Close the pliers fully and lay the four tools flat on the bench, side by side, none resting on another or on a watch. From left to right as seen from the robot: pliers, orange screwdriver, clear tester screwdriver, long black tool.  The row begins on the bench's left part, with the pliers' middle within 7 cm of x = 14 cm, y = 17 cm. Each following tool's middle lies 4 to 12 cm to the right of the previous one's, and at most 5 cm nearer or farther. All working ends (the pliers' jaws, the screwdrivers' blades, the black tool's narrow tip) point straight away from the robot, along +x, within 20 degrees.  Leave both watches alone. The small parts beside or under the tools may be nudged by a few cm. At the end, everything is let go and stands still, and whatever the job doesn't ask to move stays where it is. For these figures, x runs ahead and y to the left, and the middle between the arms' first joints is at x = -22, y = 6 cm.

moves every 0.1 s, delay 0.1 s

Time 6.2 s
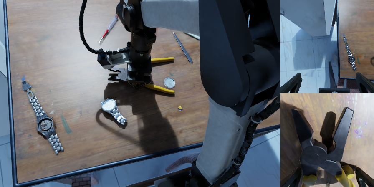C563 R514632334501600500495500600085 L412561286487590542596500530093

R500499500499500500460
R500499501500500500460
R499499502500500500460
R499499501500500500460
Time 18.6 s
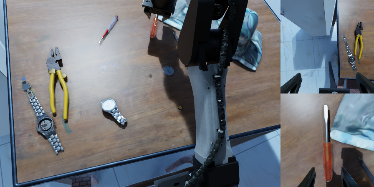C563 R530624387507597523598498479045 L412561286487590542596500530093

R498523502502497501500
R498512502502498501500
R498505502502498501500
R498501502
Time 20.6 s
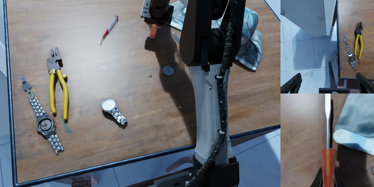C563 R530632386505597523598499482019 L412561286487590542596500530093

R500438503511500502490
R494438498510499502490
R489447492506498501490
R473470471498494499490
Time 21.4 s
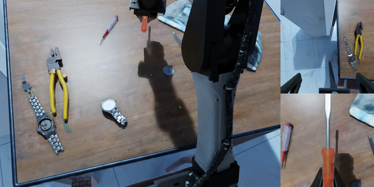C563 R516614370503598521600498494019 L412561286487590542596500530093

R444488443505491502490
R443489448508492503490
R442491450508492503490
R440496451508492504490
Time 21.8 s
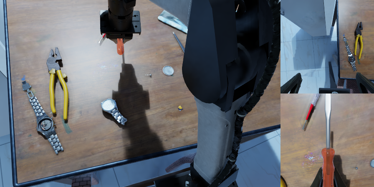C563 R497612347500598519599498511019 L412561286487590542596500530093

R438500453509493505490
R444511461509495506490
R450519469508497506490
R470527484506500504490
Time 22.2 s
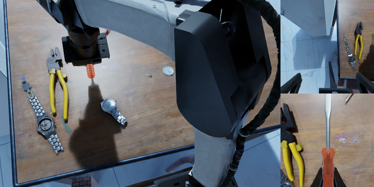C563 R477615327494597522597500525019 L412561286487590542596500530093

R486531494505503502490
R498532503504505500490
R502532505503504499490
R501527507502504499490
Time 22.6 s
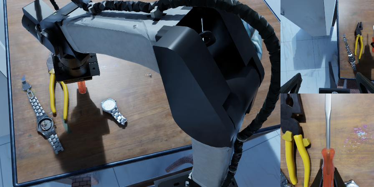C563 R473622322493597523596501527019 L412561286487590542596500530093

R501524506502503499490
R502520505502503498490
R503518504501503498490
R503515504501503498490
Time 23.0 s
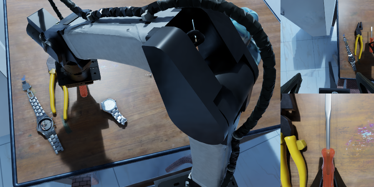C563 R473627322493597523596501527019 L412561286487590542596500530093

R502513505502503498490
R502512504502503498490
R502511504502503498490
R503511504501503498490
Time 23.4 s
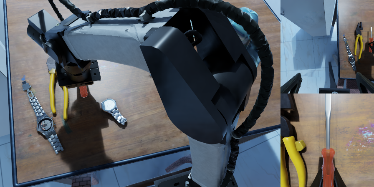C563 R473627322493597523596501526019 L412561286487590542596500530093

R503512504501503498490
R503510503501502498490
R502506502
R500501502
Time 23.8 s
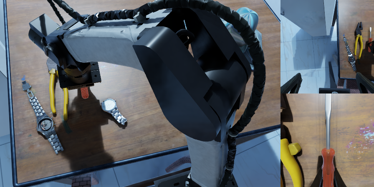C563 R474630322495597523597499525019 L412561286487590542596500530093

R499499502
hold
hold
hold
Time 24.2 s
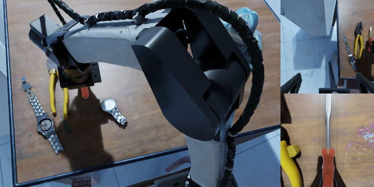C563 R474630323496597524597498524019 L412561286487590542596500530093

hold
R500499500500500500524
R500498500500500500524
R500485500500500500521
R500471500
R500457500
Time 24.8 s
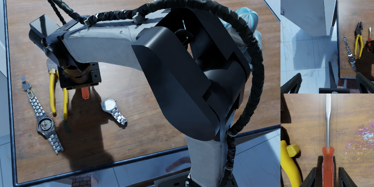C563 R474630323496597524597498524042 L412561286487590542596500530093

R500446501
R504447506501502501500
R508452513503504501500
R515467532505510501500
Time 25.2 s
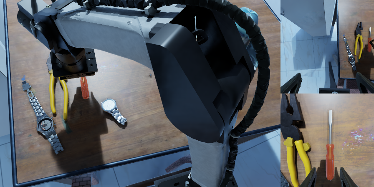C563 R472619325495597525597499524042 L412561286487590542596500530093

R523479551508516501500
R526486568511520501500
R526495576512522500500
R523500579512523499500
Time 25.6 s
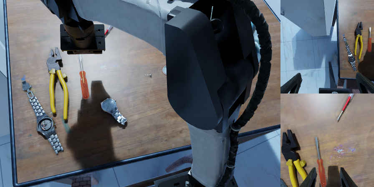C563 R478612341498594533600499508042 L412561286487590542596500530093

R521499580513523499500
R519495583515523499500
R521493583516524499500
R520499577516522499500
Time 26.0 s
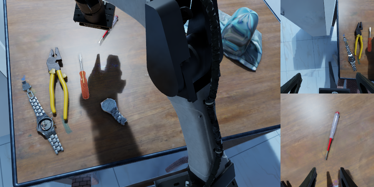C563 R484613368507589545599500484042 L412561286487590542596500530093

R520506569515521499500
R519518541508515497500
R517526518501510495500
R515523499496506494500
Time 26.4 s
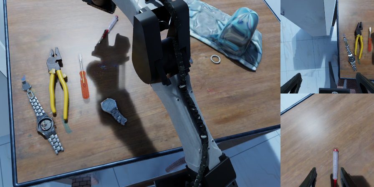C563 R489616390517581555594504465042 L412561286487590542596500530093

R510514497497503496500
R506505497499502497500
R504500498
R503498499
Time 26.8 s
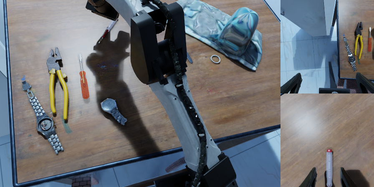C563 R491622389522583552593499462042 L412561286487590542596500530093

R503497500
R502497500
R502497500
R502497500
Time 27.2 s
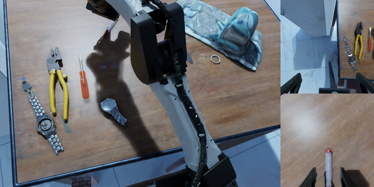C563 R492622389523582552592499462042 L412561287487590542596500530093

R501498500
R501498500
R500498500
R500498500
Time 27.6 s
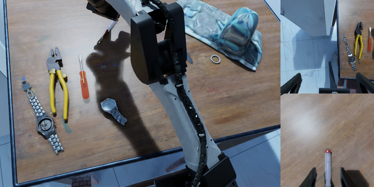C563 R492622389523582552592498462042 L412561287487590542596500530093

R500498500
R500498501
R499498500
R499498500
R499498500
R500498501
R500498501
R500498501
R499498500
R499498500
R499498500
R500498501
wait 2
R495506502502500502500
R491513504504501503500
R494522500502501502500
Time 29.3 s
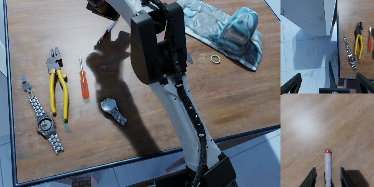C563 R492623389523582552592498461042 L412561287487590542596500530093

R497523497500501501500
R498516497
R497508498500500500500
R496501500
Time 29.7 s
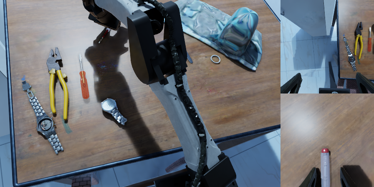C563 R493631388525583550592497460042 L412561287487590542596500530093

R496500499
R496500499
R497501499
R497501498
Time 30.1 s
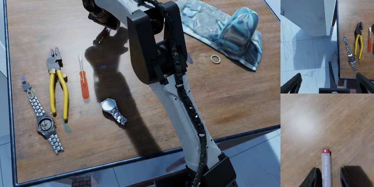C563 R492631388524583551592497460042 L412561287487590542596500530093

R497501498
R497501498
R498501499
hold
hold
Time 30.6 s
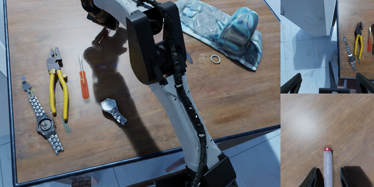C563 R491631387524583551592498460042 L412561287487590542596500530093

R501502500
R501503499
R501503500
R501503500
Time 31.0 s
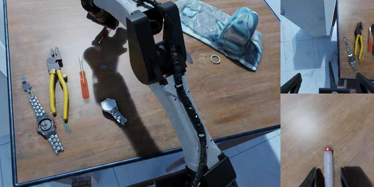C563 R491630388524583551592498460042 L412561286487590542596500530093

R501503500
R501503500
R501504500
R501504500
R501504500
R501503500
R501503500
R501503500
R501503500
R500502500
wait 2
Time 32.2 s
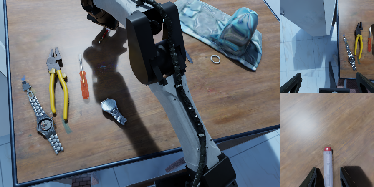C563 R491631387524583551592497460042 L412561286487590542596500530093

hold
hold
R500499500501500501460
R500499500501500500460
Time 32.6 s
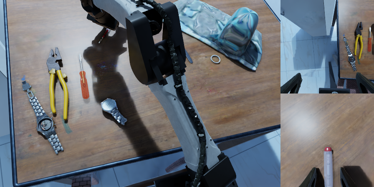C563 R491631387524583551592497460032 L412561286487590542596500530093

R500500499500500500479
R500499499500500500488
R501484500502500501488
R501469500504500502488
R500453499506500503490
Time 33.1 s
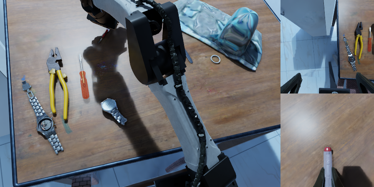C563 R491631387524583551592497460013 L412561286487590542596500530093

R500436500508500504490
R502430495509504505490
R506434488508507504490
R514452469502518502490
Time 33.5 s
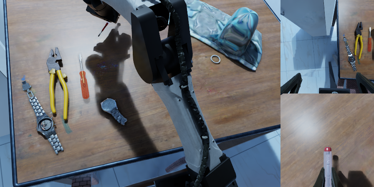C563 R492620387523581554591502459013 L412561286487590542596500530093

R520471450497527500490
R525487436495535500490
R529493429497540501490
R529501435501539502490
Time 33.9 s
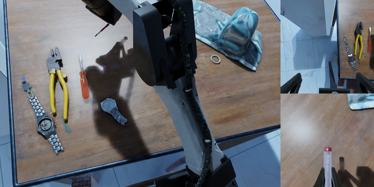C563 R496616374535582545579500438013 L412561287487590542596500530093

R527507445504537504490
R521513462505527502490
R515517475504518501490
R508514487503510500490
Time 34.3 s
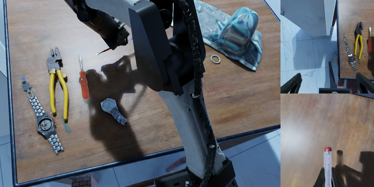C563 R504624357548583529555498417013 L412561287487590542596500530093

R504509493503505500490
R501504497503502500490
R502504496
R502501496500500499490
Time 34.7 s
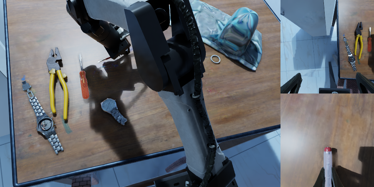C563 R506630355549583527550499413013 L412561287487590542596500530093

R501498496
R501495497
R501495497
R502495496
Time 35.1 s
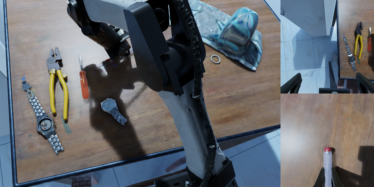C563 R506631355549583528549500413013 L412561287487590542596500530093

R502495496
R502495496
R502495496
R502495496
R502495497
R501495498
R501495500
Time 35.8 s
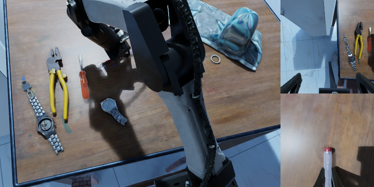C563 R506631354550582527550498413013 L412561287487590542596500530093

R500495500
R500496501
R500496501
hold
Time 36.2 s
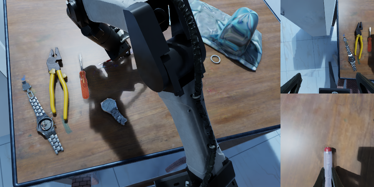C563 R506630354550582527550498413013 L412561287487590542596500530093

hold
hold
hold
R500500500500500499530
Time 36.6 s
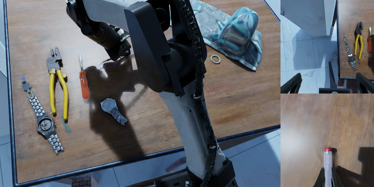C563 R506629354550582527550499413013 L412561287487590542596500530093

R500500500500500499530
R500490500500500499524
R499481501
R498471501
